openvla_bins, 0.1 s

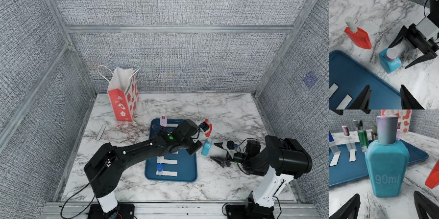R 263 219 906, -89 -17 42, 41 -71 57, 78. L 159 158 825, 63 16 76, 51 65 -56, 45. Camera 896, -1 -63 -78

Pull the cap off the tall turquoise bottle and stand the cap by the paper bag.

128 128 128 128 128 128 210 132 129 127 128 128 128 121
